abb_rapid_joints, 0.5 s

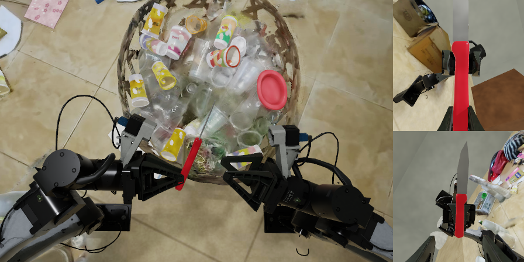R joints 59 33 38 4 -13 61, 106 -56 585, 30 94 16, 54 -2 -84, 59. L joints -48 43 47 -4 43 -60, 92 36 573, -1 -100 -1, -50 0 87, 18. Camera 47 -2 1085, 25 1 -97, 1 -100 -1
T_ROB_R: MoveAbsJ [59.4,33.2,38.5,4.5,-13.0,61.2], vmax, fine, tool0;
T_ROB_R: g_MoveTo 58.8;
T_ROB_L: MoveAbsJ [-48.3,43.1,47.0,-4.3,42.5,-59.8], vmax, fine, tool0;
T_ROB_L: g_MoveTo 18.3;

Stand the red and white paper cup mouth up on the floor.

T_ROB_R: MoveAbsJ [33.0,45.9,46.6,-6.3,-37.5,49.1], vmax, fine, tool0;
T_ROB_R: g_MoveTo 70.9;
T_ROB_L: g_MoveTo 0.0;
